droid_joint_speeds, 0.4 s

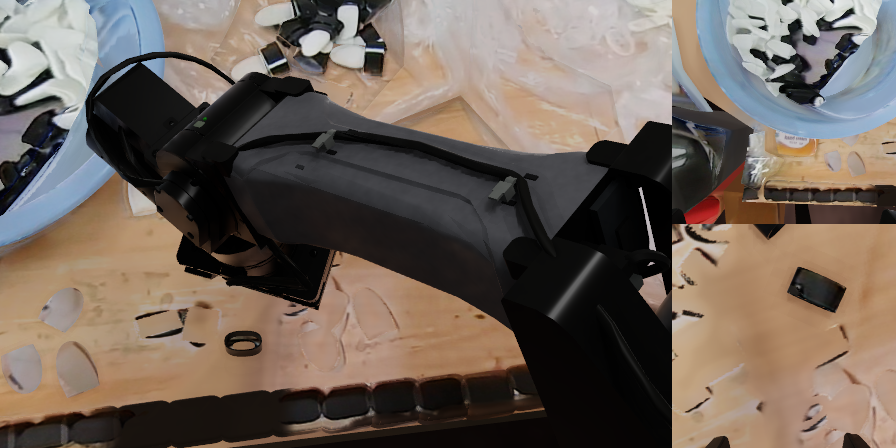R joints 43 109 77 -52 18 66, 298 -9 60, 26 -15 -95, -40 -92 3, 55. L joints 13 77 98 -85 6 11, 274 282 310, 44 2 -90, 3 -100 -1, 92. Camera 2 3 699, 45 -9 -89, -11 -99 4

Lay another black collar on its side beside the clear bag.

[0.21, 0.64, 0.30, -0.47, 1.22, 1.07, 0.39, 0.00, 0.00, 0.00, 0.00, 0.00, 0.00, 0.00]
